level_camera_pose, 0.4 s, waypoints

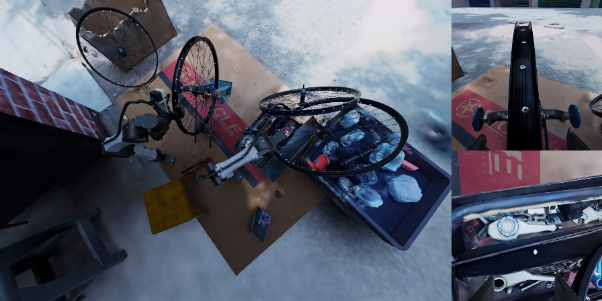R 90 758 193, -7 91 40, 77 -21 60, 51. L -278 513 336, 33 15 93, 94 2 -33, 69. Camera 1003, -11 98 19, 99 11 0
R522690298493591540577479560051 L431628334533515593594502467069

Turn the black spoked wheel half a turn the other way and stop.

R522689298492592539577481560052 L431626335533515593594502466070
